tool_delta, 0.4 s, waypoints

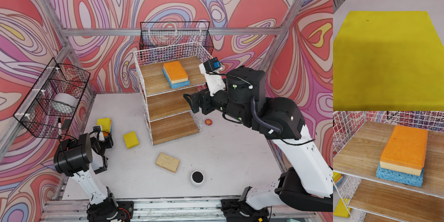R 100 374 380, -50 37 78, 84 0 54, 90. L -365 826 478, -13 36 93, 99 0 14, 65. Camera 857, 0 78 62, 100 0 0

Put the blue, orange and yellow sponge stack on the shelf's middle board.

R500500500500500500501 L560606397502498499489
